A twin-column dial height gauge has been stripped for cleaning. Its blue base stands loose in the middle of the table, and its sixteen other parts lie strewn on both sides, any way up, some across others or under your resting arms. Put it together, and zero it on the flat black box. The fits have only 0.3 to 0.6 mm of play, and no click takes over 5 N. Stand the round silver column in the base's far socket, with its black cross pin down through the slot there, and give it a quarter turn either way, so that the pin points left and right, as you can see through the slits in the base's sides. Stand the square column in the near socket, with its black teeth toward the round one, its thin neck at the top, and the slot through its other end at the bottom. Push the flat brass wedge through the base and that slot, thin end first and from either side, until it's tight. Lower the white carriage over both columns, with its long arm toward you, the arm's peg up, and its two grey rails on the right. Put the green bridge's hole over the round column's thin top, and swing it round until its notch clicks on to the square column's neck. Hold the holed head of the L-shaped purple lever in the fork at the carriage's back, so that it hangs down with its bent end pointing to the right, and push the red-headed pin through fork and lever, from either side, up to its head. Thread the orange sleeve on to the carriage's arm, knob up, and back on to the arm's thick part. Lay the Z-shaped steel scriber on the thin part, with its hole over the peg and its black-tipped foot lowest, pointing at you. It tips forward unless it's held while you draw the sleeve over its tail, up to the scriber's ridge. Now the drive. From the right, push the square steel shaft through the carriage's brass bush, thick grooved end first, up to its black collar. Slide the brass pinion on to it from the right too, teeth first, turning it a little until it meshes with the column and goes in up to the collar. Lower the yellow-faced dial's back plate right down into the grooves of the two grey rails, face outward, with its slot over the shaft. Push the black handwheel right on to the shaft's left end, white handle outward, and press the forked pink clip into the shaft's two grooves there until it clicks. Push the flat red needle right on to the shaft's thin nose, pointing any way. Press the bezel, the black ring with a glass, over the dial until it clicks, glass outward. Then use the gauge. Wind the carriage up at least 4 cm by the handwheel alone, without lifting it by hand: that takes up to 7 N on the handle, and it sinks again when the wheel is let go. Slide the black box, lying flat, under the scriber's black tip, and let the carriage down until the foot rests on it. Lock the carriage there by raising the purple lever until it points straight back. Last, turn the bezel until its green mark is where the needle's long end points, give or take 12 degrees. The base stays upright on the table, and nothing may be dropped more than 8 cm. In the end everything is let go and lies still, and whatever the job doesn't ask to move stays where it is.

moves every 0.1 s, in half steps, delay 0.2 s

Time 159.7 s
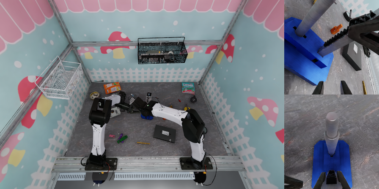C551 R510693378512575565599499483018 L498709368590537478512430430025

R499500501500500500510 L464420512533490518500
R499502476 L457436504529488522500
R496504455496498496500 L453446500526486525500
R498504455496498496500 L459458497521488522500
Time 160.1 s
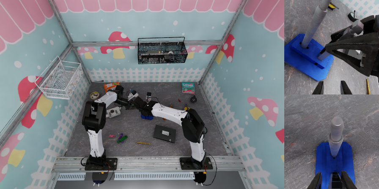C551 R509693379510574567599502483030 L494694371587548490519448417025

R496500443 L456442497526486519500
R497490439 L453440497529486522500
R501484449 L451440494529484522500
R504476463 L451436494532484522500
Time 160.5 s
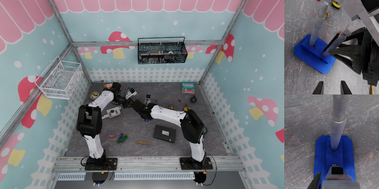C551 R508697373511575565599499484030 L489687370582558500528461412025

R508468479 L452444490531484521500
R513468485 L452452487528484521500
R513468485 L452456487528486521500
R513466485 L452456487528486521500
